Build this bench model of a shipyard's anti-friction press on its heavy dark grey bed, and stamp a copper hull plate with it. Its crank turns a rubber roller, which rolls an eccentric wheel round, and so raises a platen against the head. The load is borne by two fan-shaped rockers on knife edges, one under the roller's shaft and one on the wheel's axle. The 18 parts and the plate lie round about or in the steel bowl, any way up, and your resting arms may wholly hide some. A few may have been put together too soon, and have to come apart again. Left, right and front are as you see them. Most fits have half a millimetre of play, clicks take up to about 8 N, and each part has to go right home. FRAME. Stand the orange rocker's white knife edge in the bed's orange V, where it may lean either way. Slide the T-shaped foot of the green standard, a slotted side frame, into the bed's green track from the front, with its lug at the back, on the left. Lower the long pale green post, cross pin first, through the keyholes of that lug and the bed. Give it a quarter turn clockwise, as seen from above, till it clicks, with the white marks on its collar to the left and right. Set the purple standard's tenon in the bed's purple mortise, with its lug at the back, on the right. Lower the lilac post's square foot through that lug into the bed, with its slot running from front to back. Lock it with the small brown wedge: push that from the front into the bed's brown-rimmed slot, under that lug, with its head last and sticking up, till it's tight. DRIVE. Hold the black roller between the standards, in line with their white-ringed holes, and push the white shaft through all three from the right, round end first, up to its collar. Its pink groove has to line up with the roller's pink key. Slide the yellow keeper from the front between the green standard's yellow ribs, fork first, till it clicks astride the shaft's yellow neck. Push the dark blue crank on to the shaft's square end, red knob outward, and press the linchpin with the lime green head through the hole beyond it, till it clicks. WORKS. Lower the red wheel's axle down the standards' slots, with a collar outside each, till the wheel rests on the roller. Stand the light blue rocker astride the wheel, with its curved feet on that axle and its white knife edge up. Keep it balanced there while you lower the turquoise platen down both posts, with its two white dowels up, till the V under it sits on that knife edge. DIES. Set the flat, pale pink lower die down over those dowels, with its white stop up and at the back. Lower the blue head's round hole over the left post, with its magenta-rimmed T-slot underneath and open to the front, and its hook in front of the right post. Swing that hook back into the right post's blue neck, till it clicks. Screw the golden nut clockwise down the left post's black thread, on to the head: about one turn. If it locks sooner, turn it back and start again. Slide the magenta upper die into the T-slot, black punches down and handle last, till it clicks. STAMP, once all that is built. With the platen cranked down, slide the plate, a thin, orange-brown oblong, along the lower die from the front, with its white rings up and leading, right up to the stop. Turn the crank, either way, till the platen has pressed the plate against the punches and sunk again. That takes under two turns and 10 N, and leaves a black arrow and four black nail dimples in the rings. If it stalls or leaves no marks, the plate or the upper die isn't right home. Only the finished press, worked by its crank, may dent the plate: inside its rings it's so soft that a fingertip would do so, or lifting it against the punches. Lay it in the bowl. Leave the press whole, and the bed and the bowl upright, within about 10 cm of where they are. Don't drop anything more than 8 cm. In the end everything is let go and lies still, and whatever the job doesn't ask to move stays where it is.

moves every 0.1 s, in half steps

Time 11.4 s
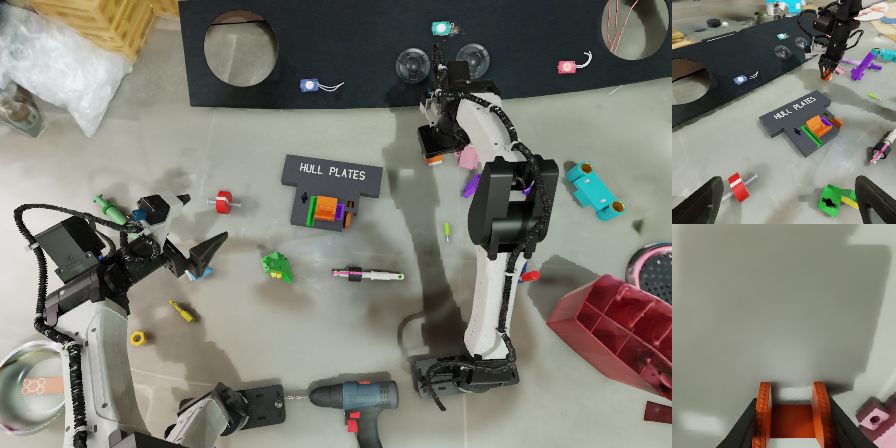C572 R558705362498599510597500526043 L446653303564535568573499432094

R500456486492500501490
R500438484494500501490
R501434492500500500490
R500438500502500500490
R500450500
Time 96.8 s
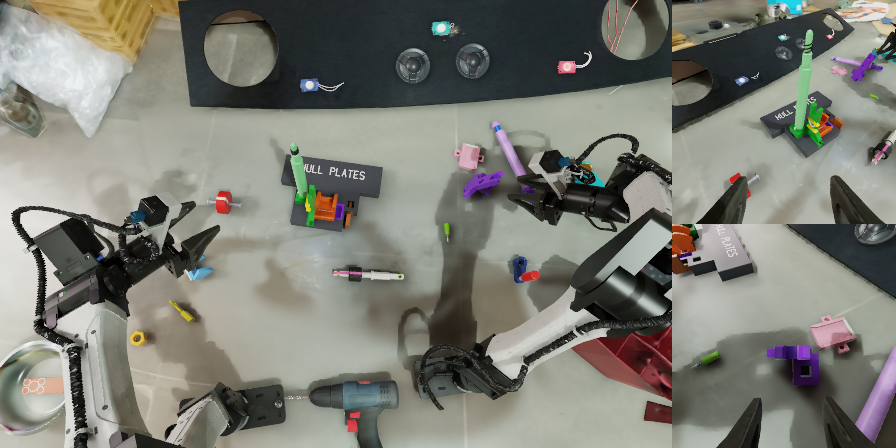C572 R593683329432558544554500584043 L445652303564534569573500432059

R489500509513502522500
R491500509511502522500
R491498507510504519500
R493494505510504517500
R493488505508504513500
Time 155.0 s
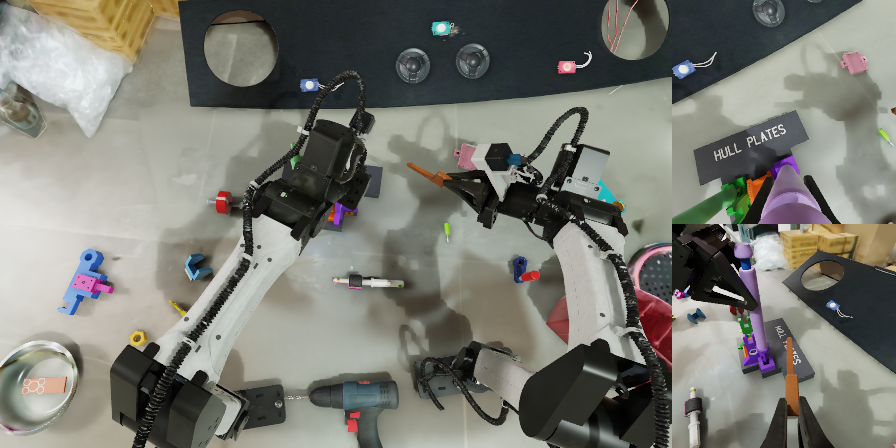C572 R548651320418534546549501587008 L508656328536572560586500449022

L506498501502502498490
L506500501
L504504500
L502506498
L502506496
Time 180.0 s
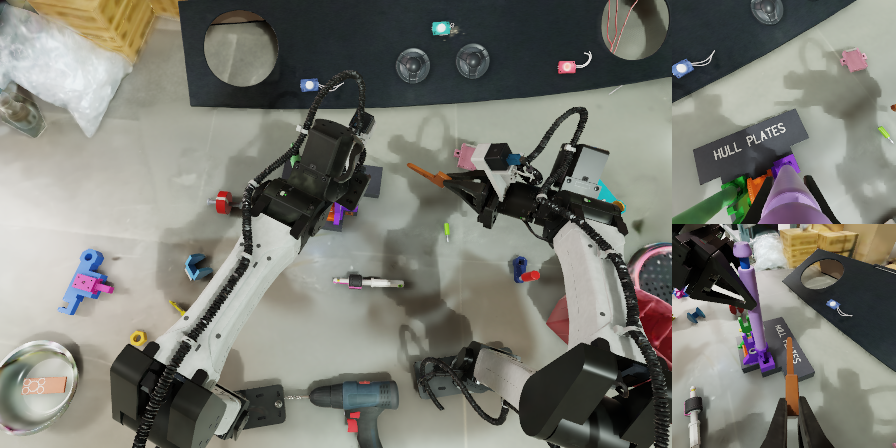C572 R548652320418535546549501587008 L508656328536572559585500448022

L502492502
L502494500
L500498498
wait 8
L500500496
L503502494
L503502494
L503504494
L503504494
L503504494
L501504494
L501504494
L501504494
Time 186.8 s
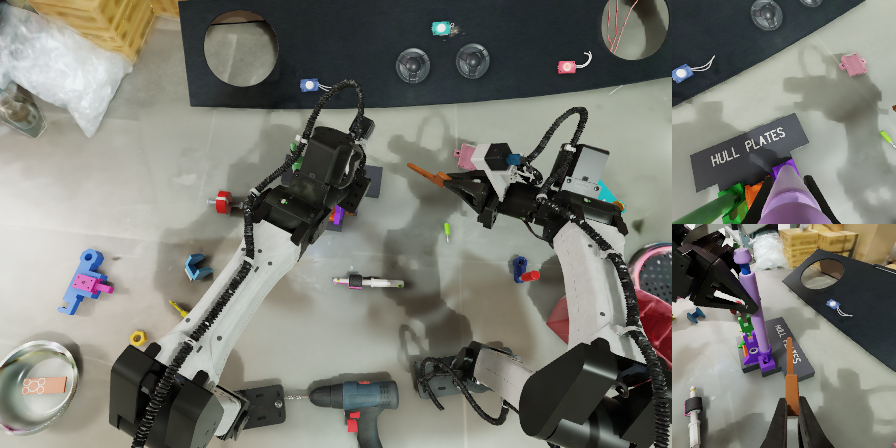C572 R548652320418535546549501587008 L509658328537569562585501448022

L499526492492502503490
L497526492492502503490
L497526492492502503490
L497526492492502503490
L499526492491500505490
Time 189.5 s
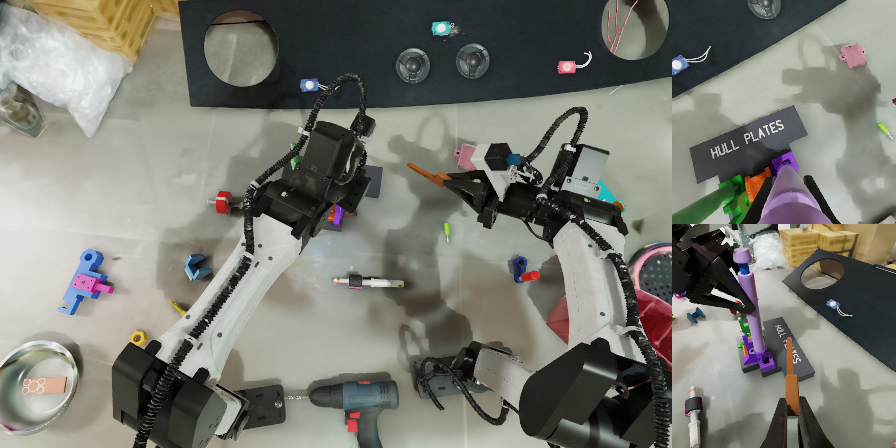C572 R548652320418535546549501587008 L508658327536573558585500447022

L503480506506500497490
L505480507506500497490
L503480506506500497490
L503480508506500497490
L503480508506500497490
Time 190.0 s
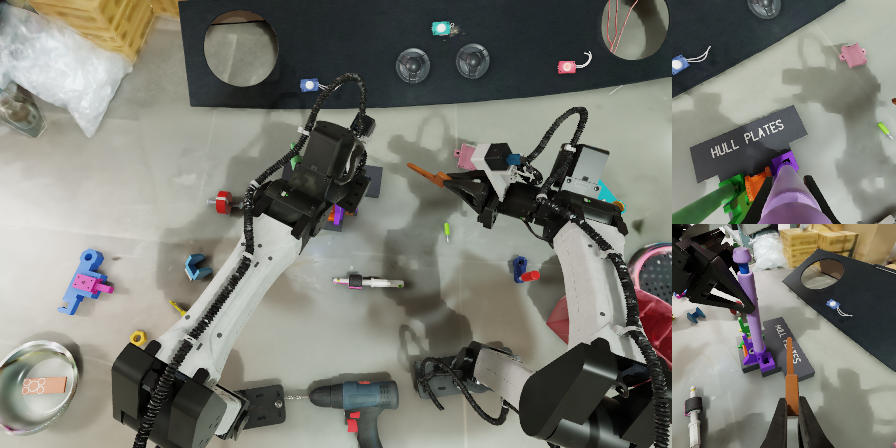C572 R548652320418535546549501587008 L508657327536573558585500447022

L505482507506500497490
L503486504506500497490
L502490504
L501490506
L502490504
L502492504
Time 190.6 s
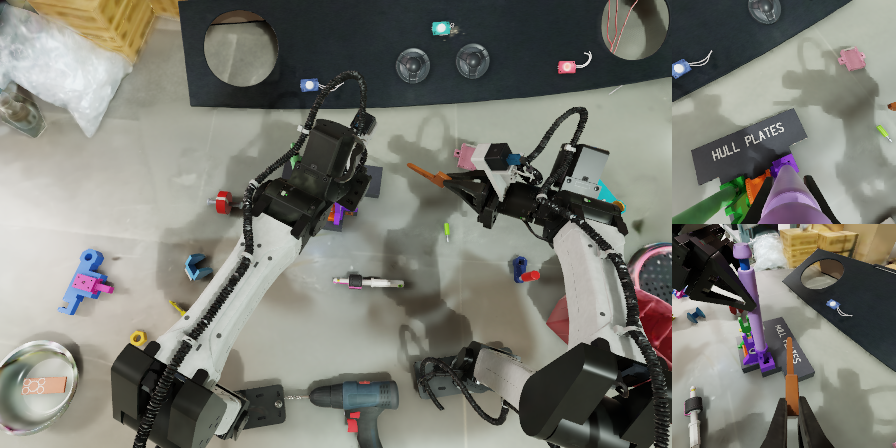C572 R548652320418535546549501587008 L509656328537572559585500447022

L502492502
hold
hold
L498508500
L498510498
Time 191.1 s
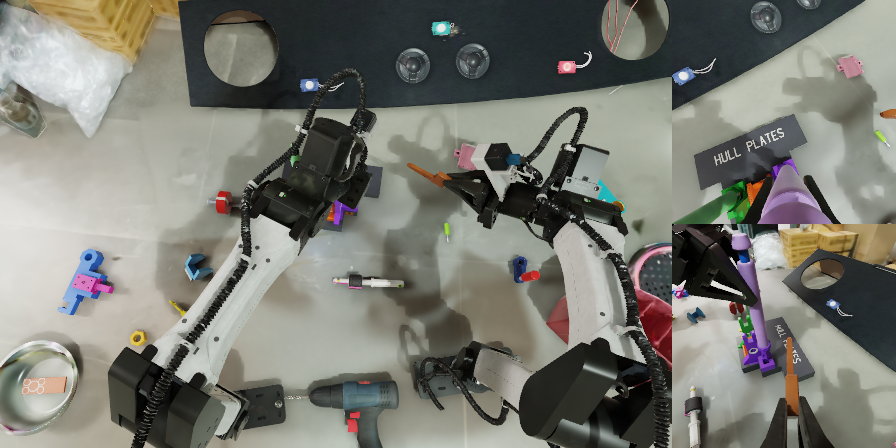C572 R548652320418535546549501587008 L509654328537570560585500447022

L498510498
L498512496
L498512496
L500512496
L500508498
L500504500
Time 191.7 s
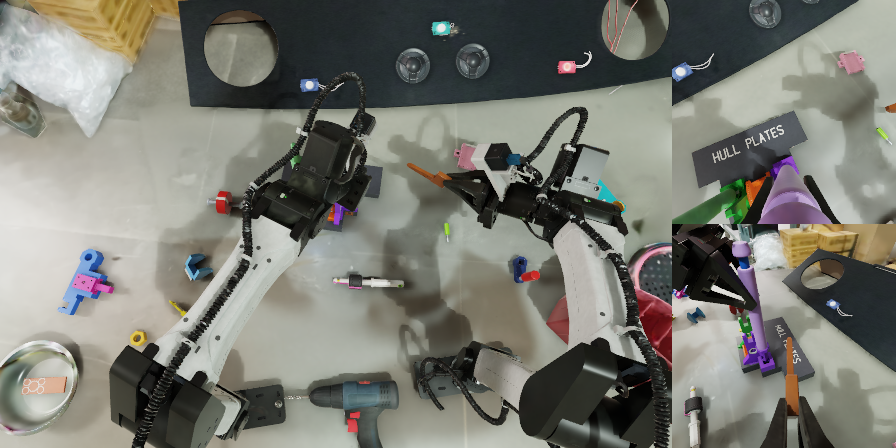C572 R548652320418535546549501587008 L509656328537571560585500447022

hold
hold
hold
hold
L502502500
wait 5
L500504498
L500506498
L500506500
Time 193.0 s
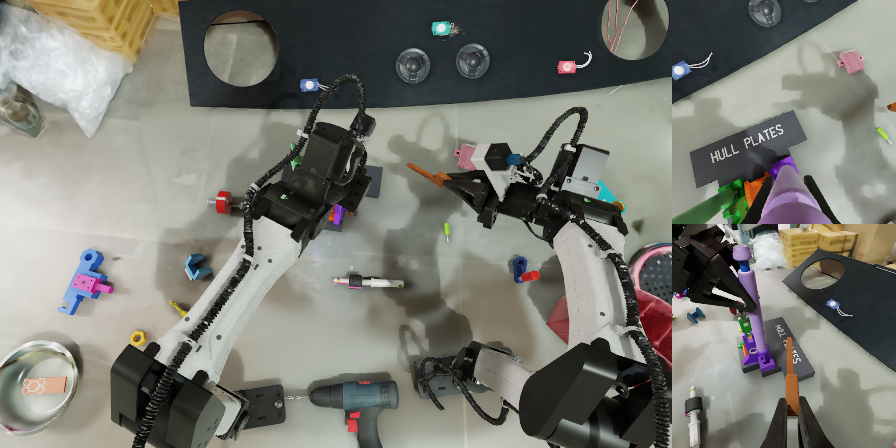C572 R548652320418535546549501587008 L509657328537571559585500447022

L500504502
L500502502
L498506502
L498508500
L498506500
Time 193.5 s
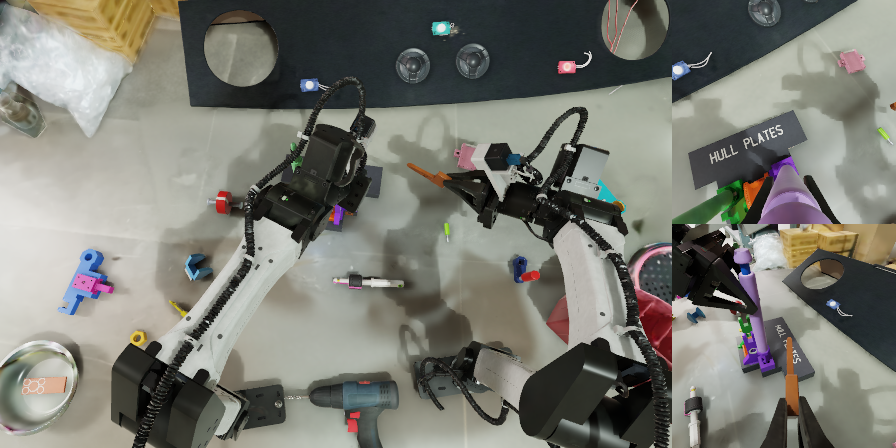C572 R548652320418535546549501587008 L509658328537571560585500447022

L498508500498500502490
L496510498
L496512498
L496514498
L496516498
L496518498
L495520495494500503490
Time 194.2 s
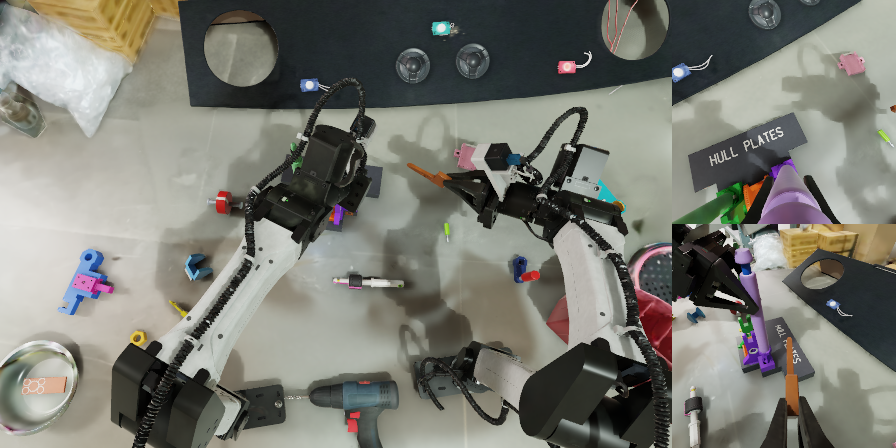C572 R548652320418535546549501587008 L509658328538570561585500447022

L495524495494500503490
L495524493494500503490
L495528493493500505490
L493530491491500505490
L493530491491500505490
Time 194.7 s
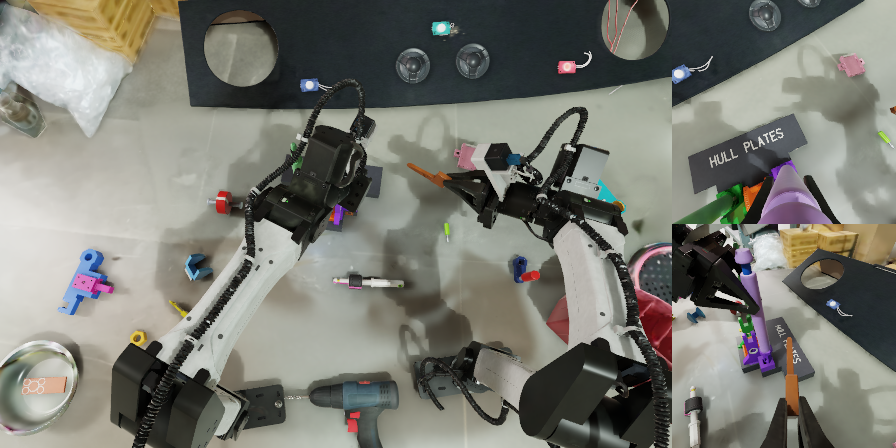C572 R548652320418535546549501587008 L509658328538569561585500447022

L493530491491500505490
L493530491489500505490
L493530491489500505490
L493530491489500505490
L493530491489500505490
L493528491489500505490
L495528491491500505490
L495528491491500505490
L495528491491500505490
L495528491491500505490
L495526493491500505490
L495526491491500505490
L495526491491500505490
L495526491491500505490
L495524493491500505490
L495524493491500505490
L497522494491500505490
L497522494494500503490
L497522494494500503490
L497522494494500503490
L497522494494500503490
L497522494494500503490
L497522494494500503490
L497522494494500503490
L497522496494500503490
L497522494494500503490
L497516496494500503490
L497510496494500503490
L497502496494500503490
L498494496494500503490
L500484498
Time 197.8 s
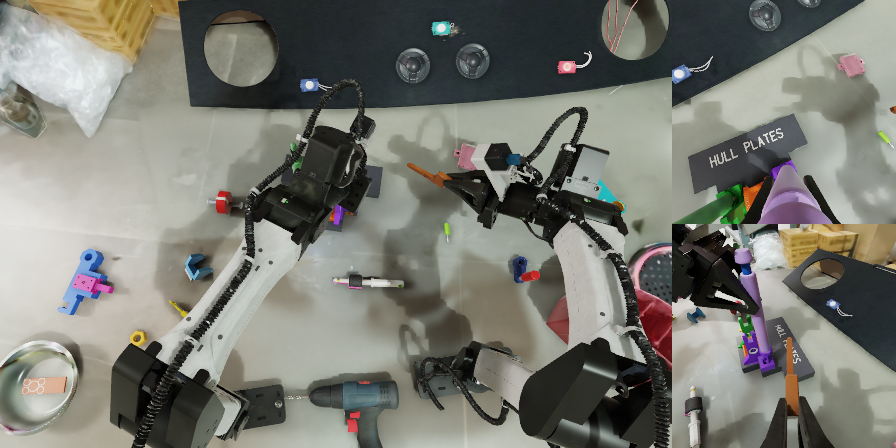C572 R548652320418535546549501587008 L509658328538570561585500447022

L500474500496500502490
L500476502
L500476502
L502476504
L503476504
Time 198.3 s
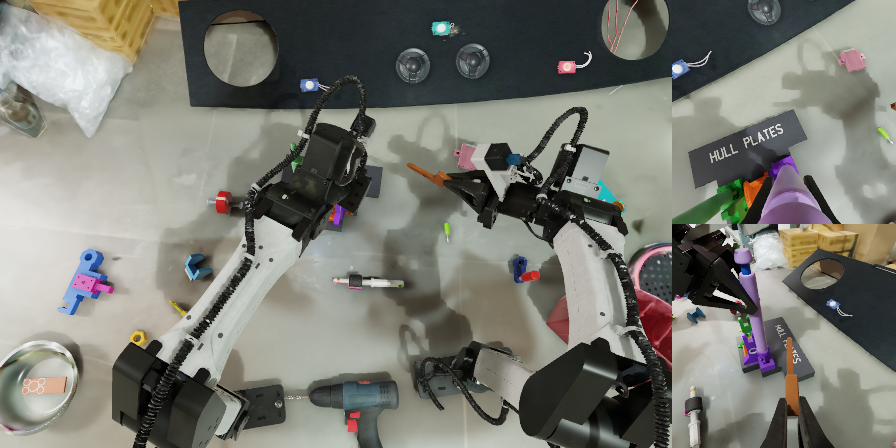C572 R548652320418535546549501587008 L509658328537572559585500447022

L503476504
L503476504
L503476504
L505478507506502497490
L505480509506502497490
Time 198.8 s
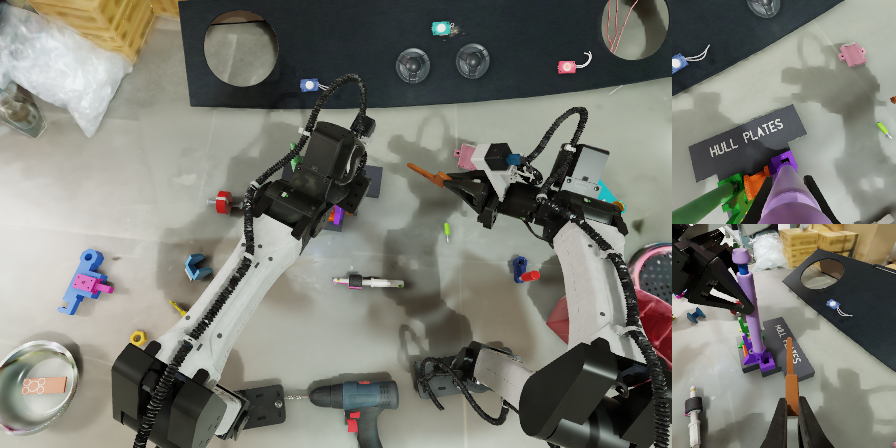C572 R548652320418535546549501587008 L508658327536574557585499447022

L507480511508500497490
L507480509508502497490
L507480509508502497490
L505480511508500497490
L505480509508500497490
L505480511508500497490
L503480510508500497490
L503482510506500497490
L505484509506500497490
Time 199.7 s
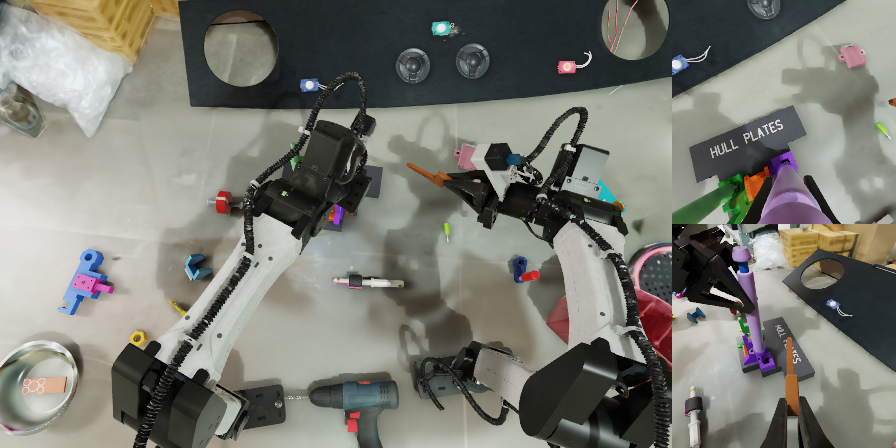C572 R548652320418535546549501587008 L509657327536573557585499447022

L505486507506500497490
L503490506
L502492504
L500494502
hold
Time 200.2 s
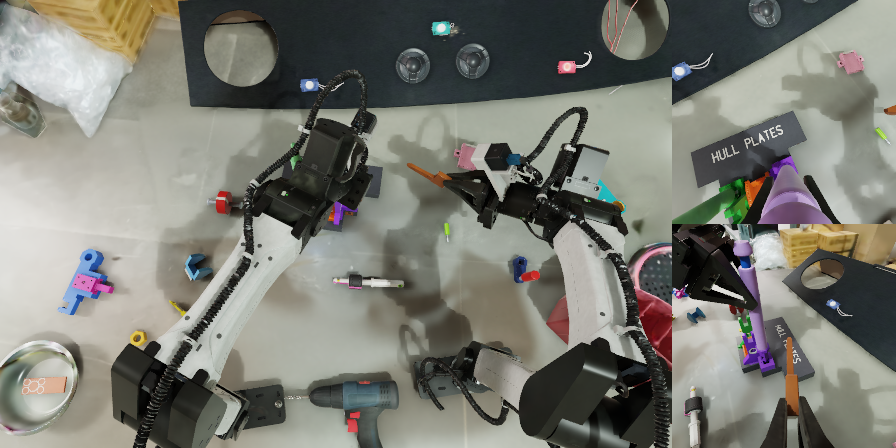C572 R548652320418535546549501587008 L509656328537572559585500447022

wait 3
L498502498
L498502500
L496502500
L496504498
L496504498
L496504498
L495506495
L495508495
L495510495
L495512495
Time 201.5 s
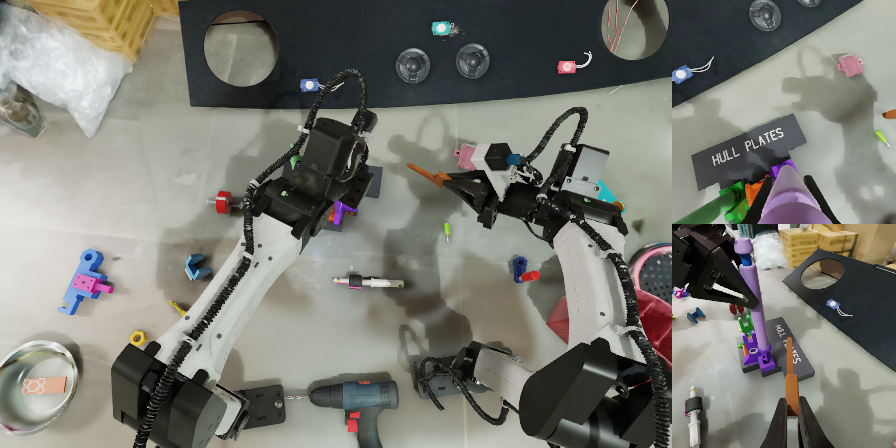C572 R548652320418535546549501587008 L509655329537571560585500447022

L495516493
L495516493
L495518493
L495516493
L495516493
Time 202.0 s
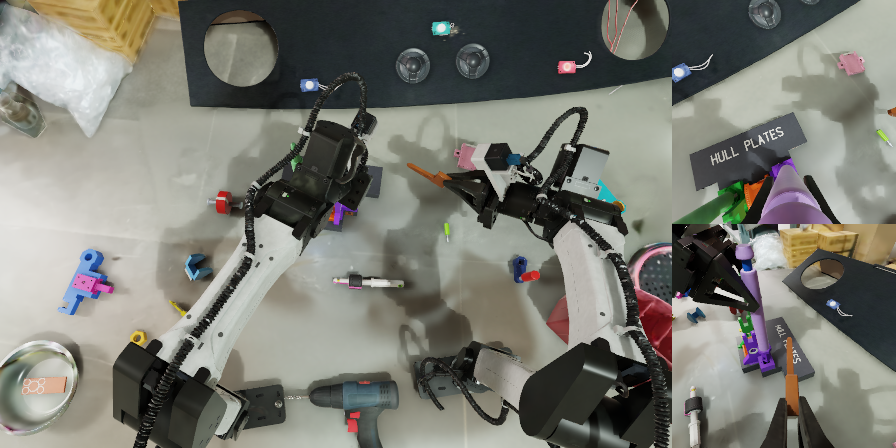C572 R548652320418535546549501587008 L509657328537571560585500447022

L493516493
L495514493
L495514493
L493514493
L493516491
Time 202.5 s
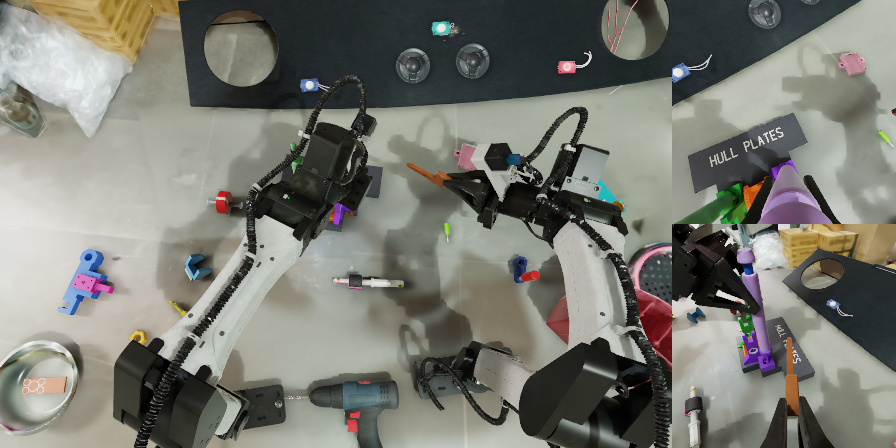C572 R548652320418535546549501587008 L510658329538570560585500447022

L491518491
L491520489494500503490
L492522487494500503490
L490524487494500503490
L490528487492500503490
L490530485491500505490
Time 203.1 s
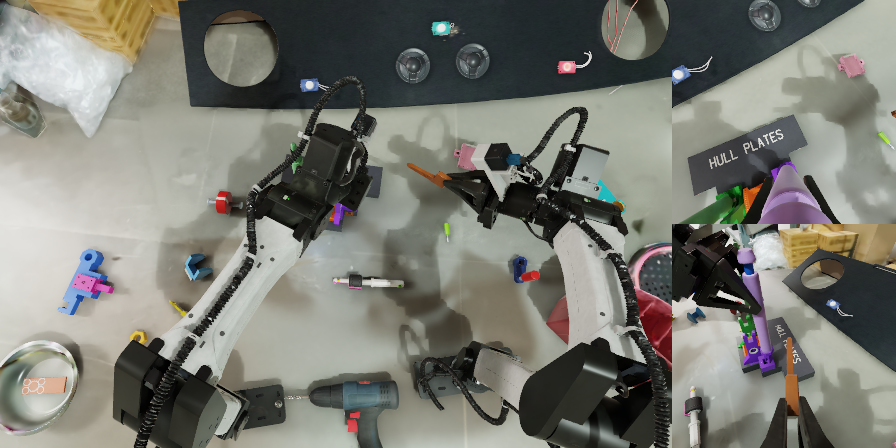C572 R548652320418535546549501587008 L510658329538570561585500447022

L490530487491500505490
L490530487491500505490
L490530487491500505490
L490530487491500505490
L490530487491500505490
L490528487491500505490
L490528487491500505490
L491528489491500505490
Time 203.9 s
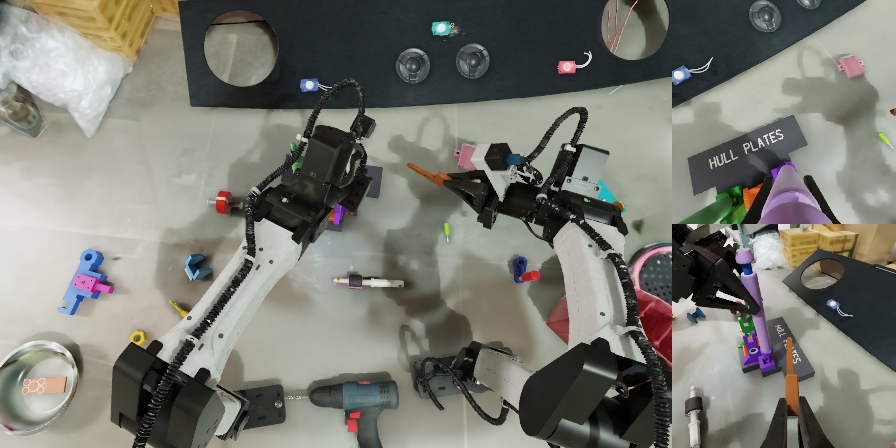C572 R548652320418535546549501587008 L509658329538569562585500447022

L491528489489500505490
L491528489489500505490
L493526489489500505490
L493526489491500507490
L493526489491500507490
L495524491491500505490
L495522491493500505490
L495522491493500505490
L495522491493498505490
L495522491493498505490
L495522491493498505490
L495522491491500505490
L497522492491500505490
L497522492491500505490
L495522491493500505490
L495522491493500505490
L495516491493498505490
L497510492491498505490
L497502492491500505490
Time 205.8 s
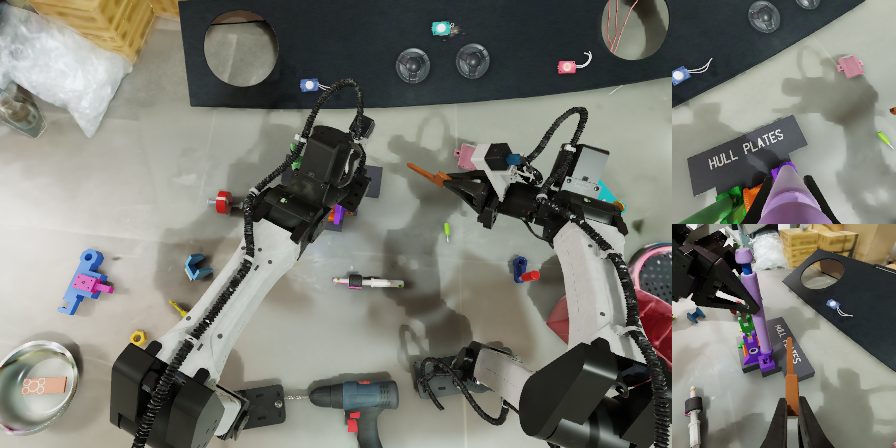C572 R548652320418535546549501587008 L509658329539569561585500447022

L499494494494500503490
L500484496494500503490
L502474500498498502490
L502474502
L503476506
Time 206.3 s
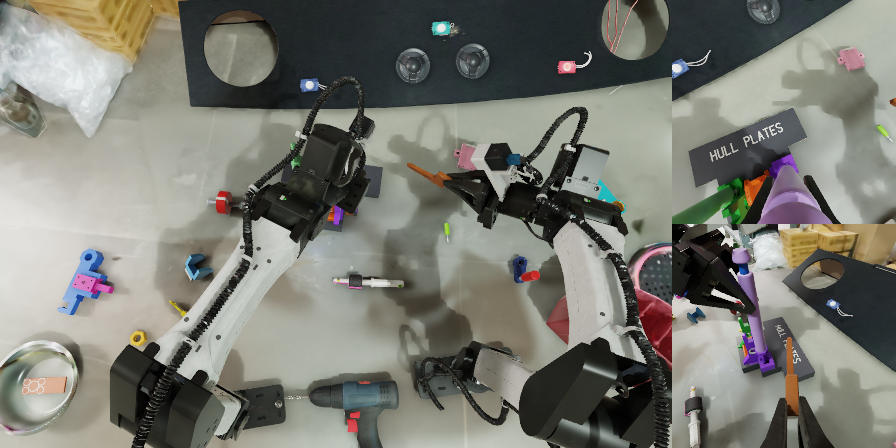C572 R548652320418535546549501587008 L509658327537572559585499447022

L507474509
L507474509
L507474509
L507474509
L507476509504500497490
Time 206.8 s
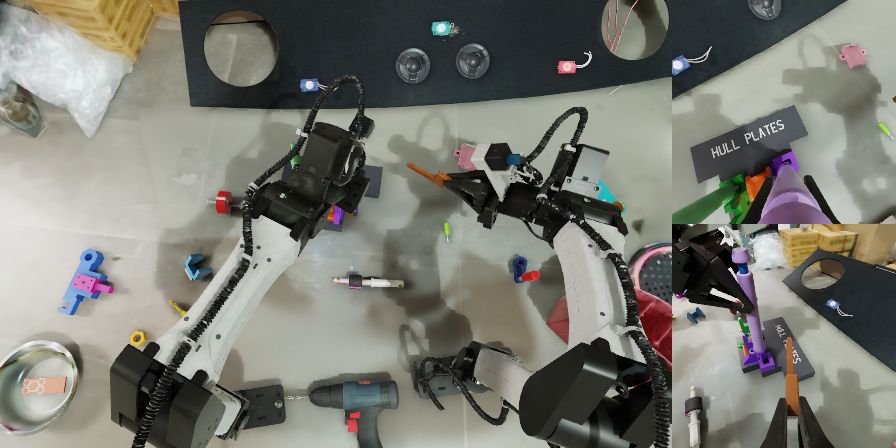C572 R548652320418535546549501587008 L508658327536573558585500447022

L507478509504500497490
L507478509507500495490
L507480509507500495490
L505480509509500495490
L505480509507500495490
L507480509507500495490
L505480509507500495490
L507480509507500495490
L505480509507500495490
L507480507507500495490
L507482507507500495490
L505482507507500495490
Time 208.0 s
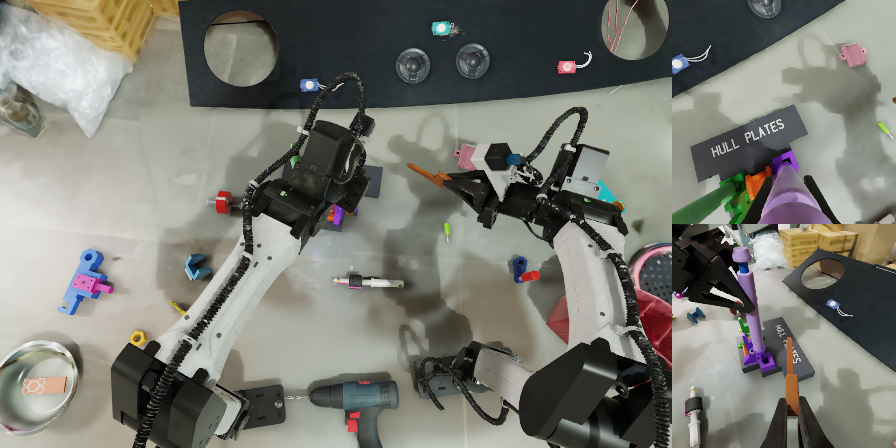C572 R548652320418535546549501587008 L508657327536574557585500447022

L505484509506500497490
L503484506506500497490
L503488504
L502492502
L500494500
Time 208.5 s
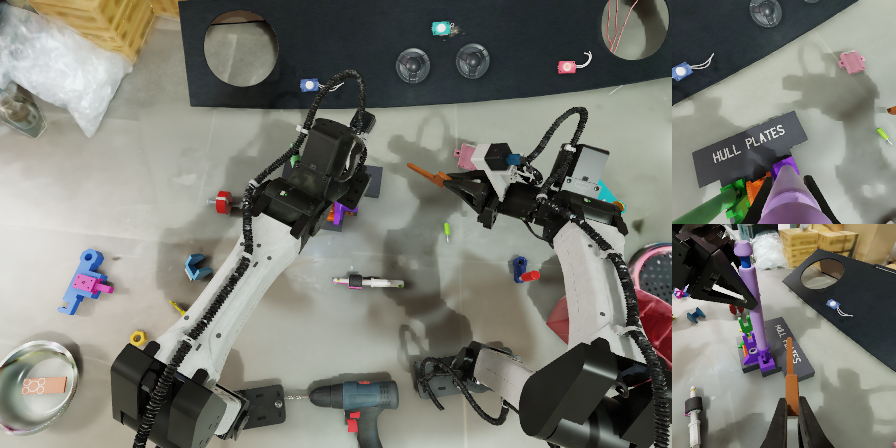C572 R548652320418535546549501587008 L509656328537572559585500447022

L500496498
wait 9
R513500477498496502493 L492500501498480500490
R528500453498492502493 L483502504498462500490
R543496463500496502493 L479504504498448500490
R545488479504498502493 L480506500498440502490
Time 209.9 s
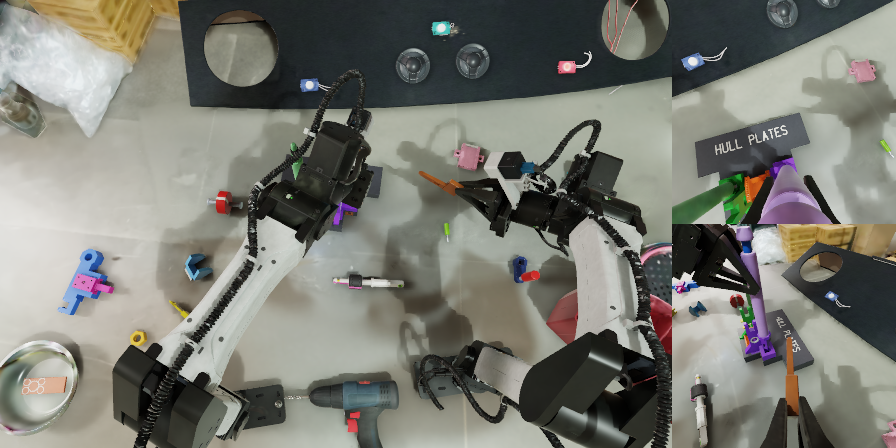C572 R554653316419537546550502586008 L508655328529571564592498460022

R524486489504498502493 L478508497498438504490
R507486493503496504493 L476510497497436506490
R495486493503496504493 L472514497495436507490
R496486498503496506493 L468524496493436509490
R496486500503498506493 L468540494488436513490
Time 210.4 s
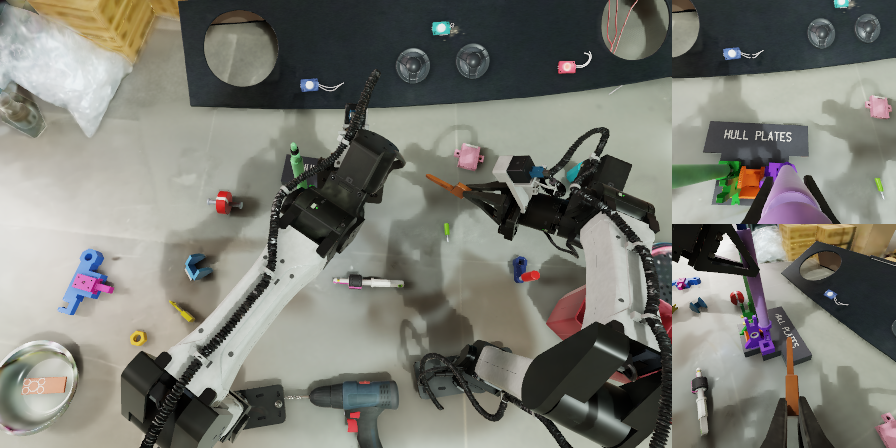C572 R556653315419537546550501587008 L509649328510568573599493492022

R498486500501498506493 L469556492484436516490
R498490500 L473558491484442516490
R500494502 L475552491486446516490
R500498500 L481544494488462517490
L488538499492476517490
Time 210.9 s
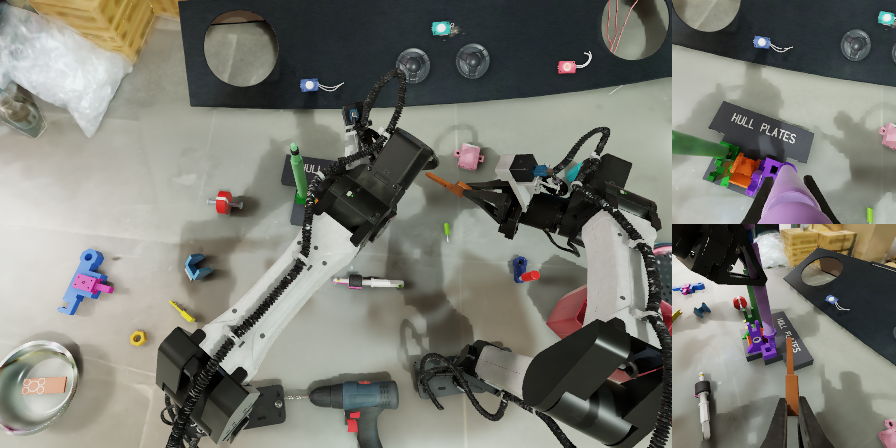C572 R556651315418534545549502587008 L510650329493570571598490519022

L484540496492486519490
L482544496489490521490
L480546496489492523490
L482546496489492523490
L482546496489494523490
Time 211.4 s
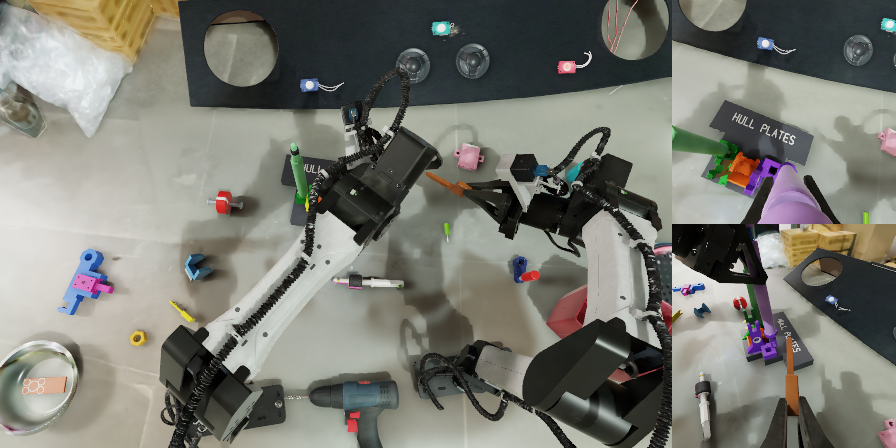C572 R556651315418534545549502587008 L510650329491569571597490522022

L484546496489494523490
L485542494490496519490
L489526493492498513490
L491508495497498508490
L494500497
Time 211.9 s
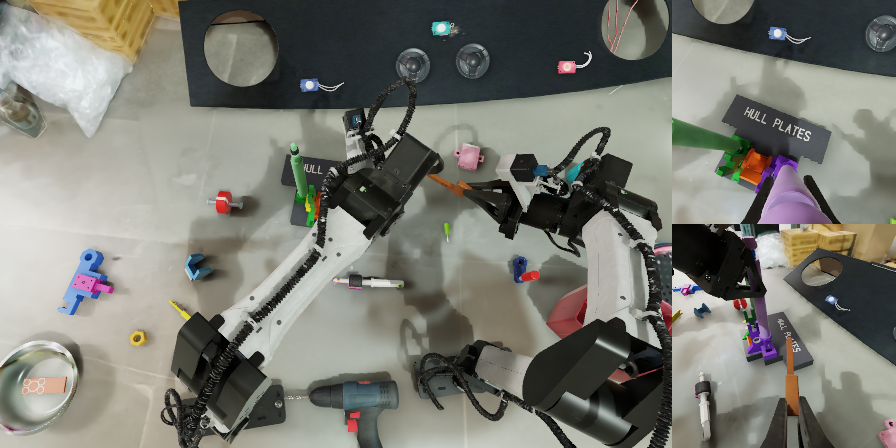C572 R556651315418534545549502587008 L508656328483572568597500524022

hold
hold
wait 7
L502500502
L504500502
L504502502
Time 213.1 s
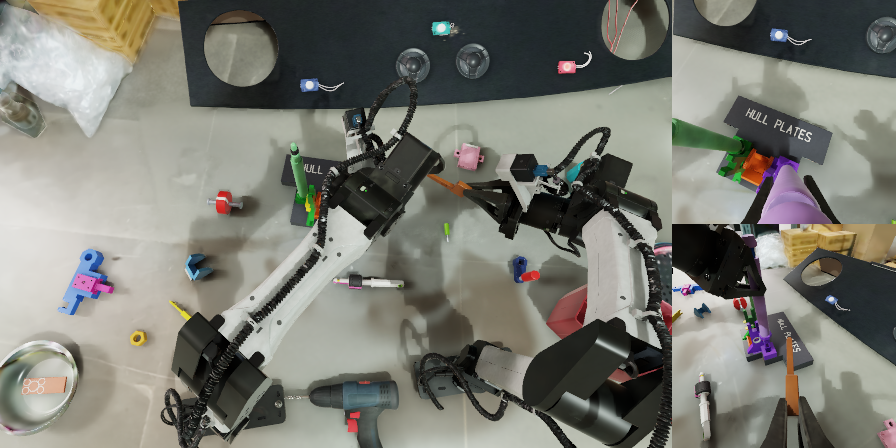C572 R556651315418534545549502587008 L508655328483571568597500525022

L502504500
L502506500
L502504500
L502504500
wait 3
L502502500500502498490
hold
hold
L502502498
L502506500
L502508500502502498490
L502512498
L502512498
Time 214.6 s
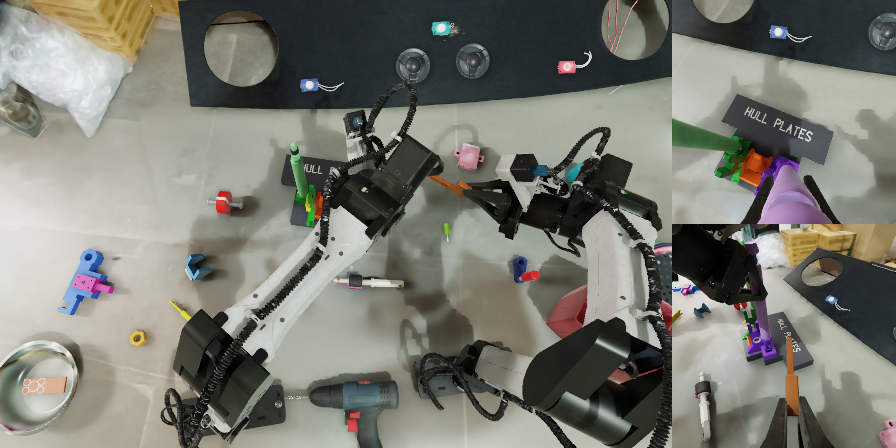C572 R556651315418534545549502587008 L508657328483572568597500525022

L502506498
L502504498
L500504498
L500504496500502498490
L500504496
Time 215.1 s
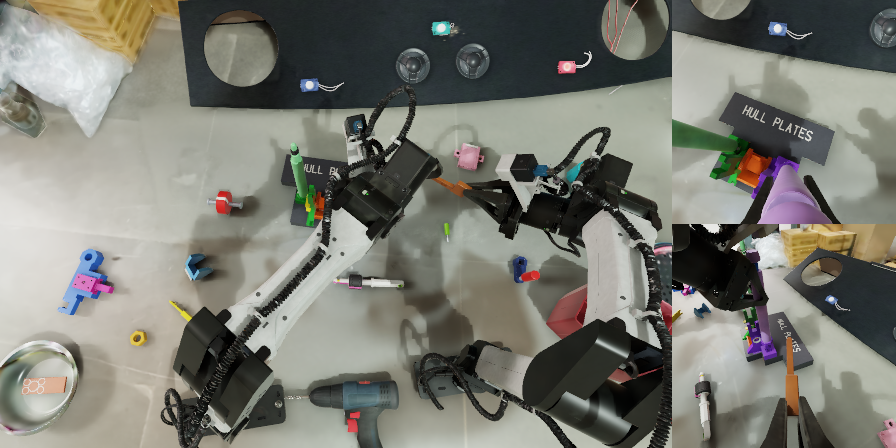C572 R556651315418534545549502587008 L508660328483572568597500524022

L500504496
L499508494
L499508494498502500490
L499504494
L499500494
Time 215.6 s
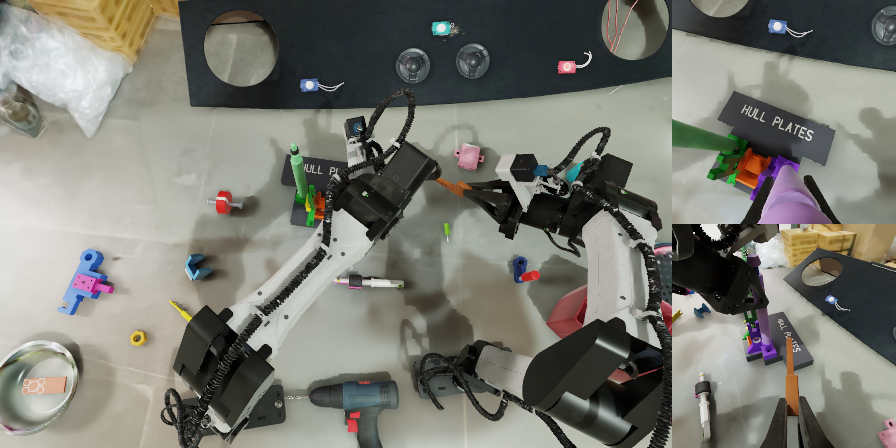C572 R556651315418534545549502587008 L508661328483572568597500524022

L499500494
L499500494
L499500494
L499500494
L499498494
L497498494
L497496494
L497496494
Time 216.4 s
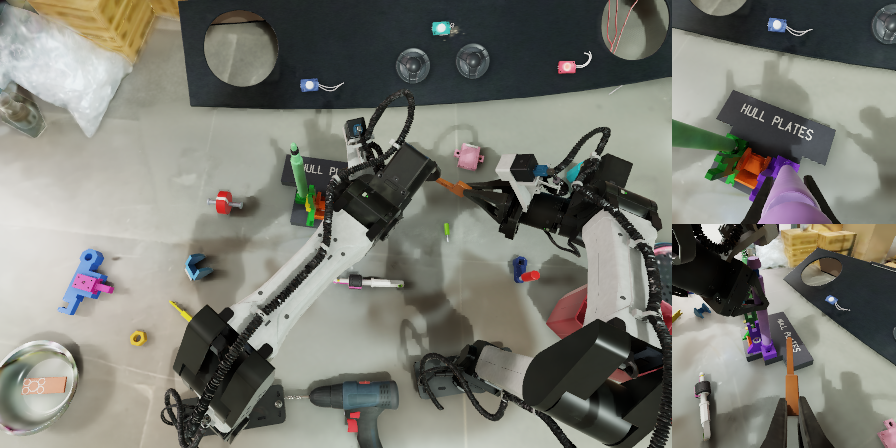C572 R556651315418534545549502587008 L508662328483572568597500524022

L497494494
L498494496
L498496496
L498498496
L498498496
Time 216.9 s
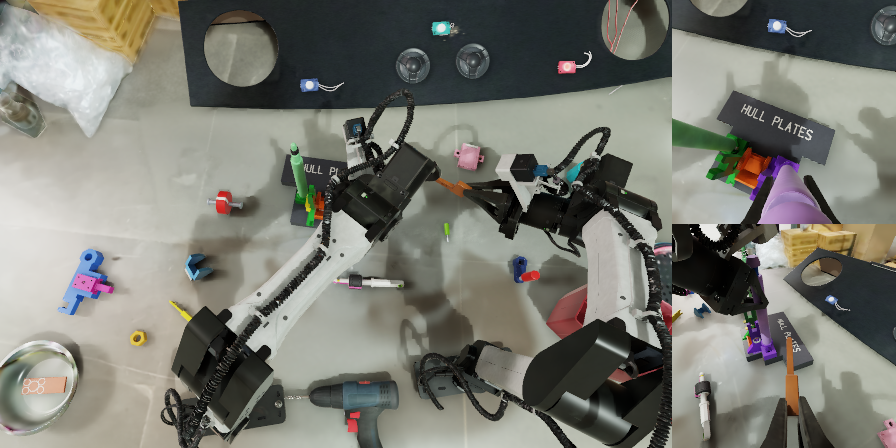C572 R556651315418534545549502587008 L508661328483571568597500524022

L498498496
hold
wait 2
L502504502502500498490
L503508506504500497490
L503516504
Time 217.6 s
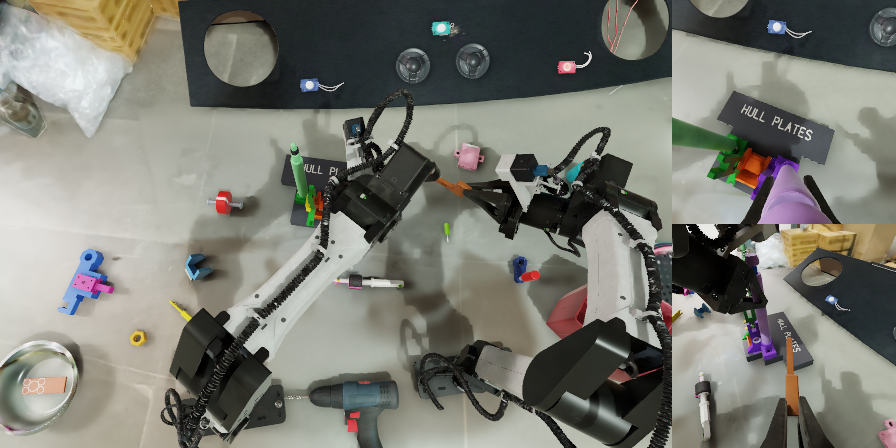C572 R556651315418534545549502587008 L508661328484571568597499524022

L502526504500500500490
L502534502496502502490
L502540500494502503490
L502546500494502503490
L500550500494500503490
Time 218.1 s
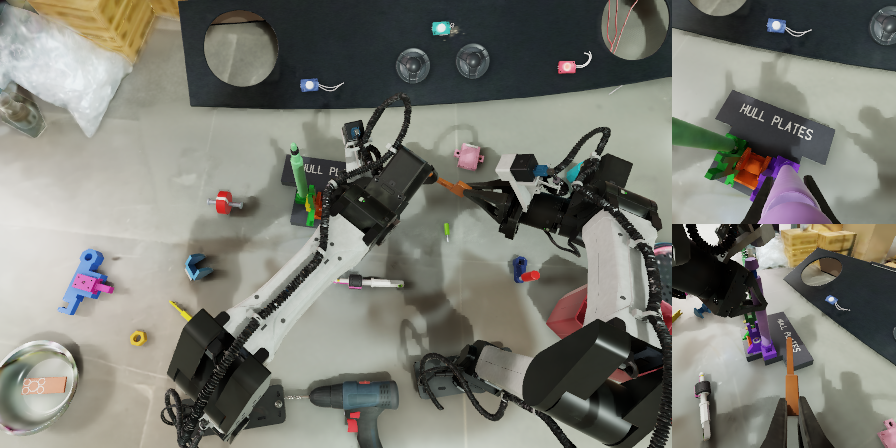C572 R556651315418534545549502587008 L508662328484571569597499524022

L498554498494500503490
L496556498493500505490
L498552498491500505490
L500538500494500503490
L500536498494500503490
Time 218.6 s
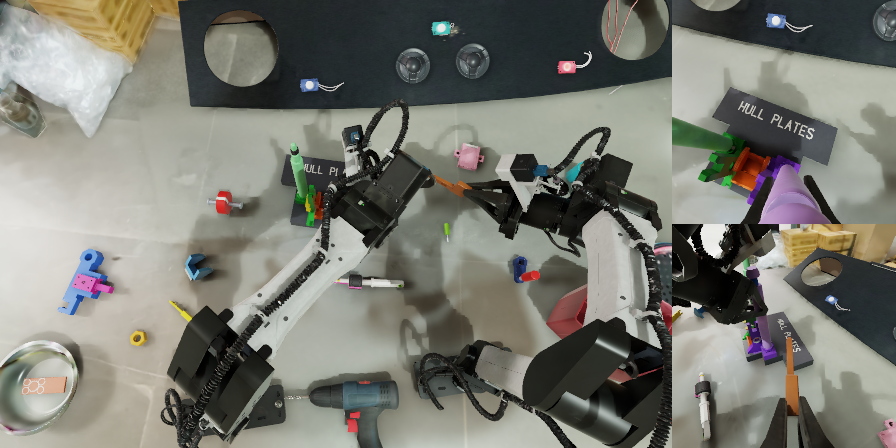C572 R556651315418534545549502587008 L508665328484571569597499524022

L498536500494500503490
L498536498494500503490
L498536498493500505490
L498532498494500503490
L500528500494500503490
L500526500494500503490
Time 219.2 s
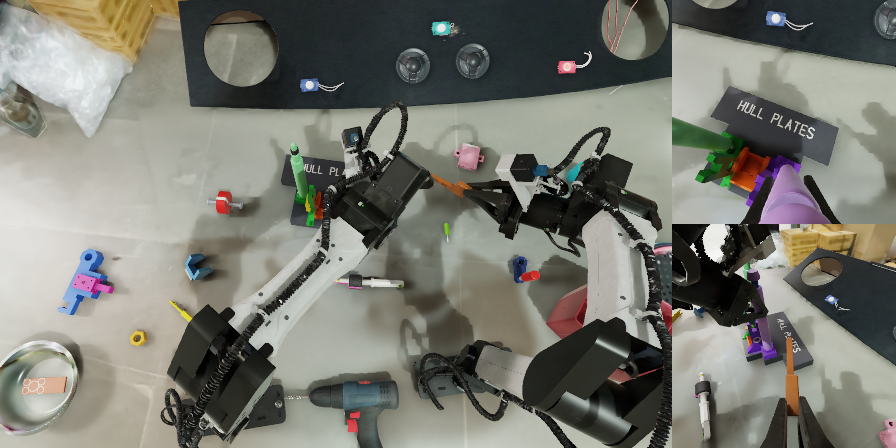C572 R556651315418534545549502587008 L508667328484571569597499524022

L500524498494500503490
L498518498
L498514498
L498514498
L498514498
L498514498
L498514498
L498514498
L498512498
L498512498
L498512498
L498512498
L498504502500500502490
L497494508502500500490
L497496506502500500517
L499496506502500500517
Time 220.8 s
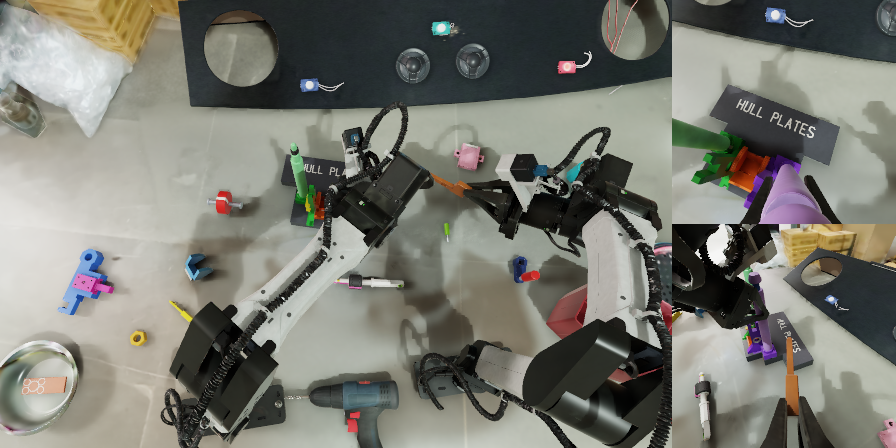C572 R556651315418534545549502587008 L508669327484573566597500523030

L502496504502500500515
L498474514510498497500
L498458518517496496500
L500456518517496494500
L495460511518484498500
